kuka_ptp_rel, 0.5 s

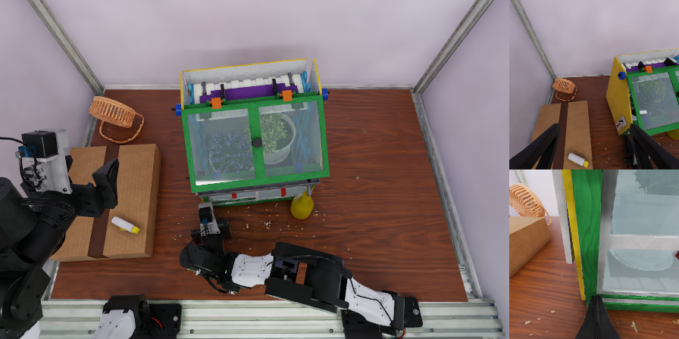R joints 74 135 72 33 64 26, 279 138 41, 97 13 -22, 14 -99 2, 0. L joints 2 49 84 -57 6 3, 244 290 411, 91 -9 -40, -10 -99 -1, 79. Camera 9 11 875, 42 0 -91, -2 -100 -1

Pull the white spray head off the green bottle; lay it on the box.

R: PTP_REL {A1 -1.05, A2 0.34, A3 1.11, A4 -0.28, A5 -1.02, A6 -0.46}
L: GRIP(80.4)
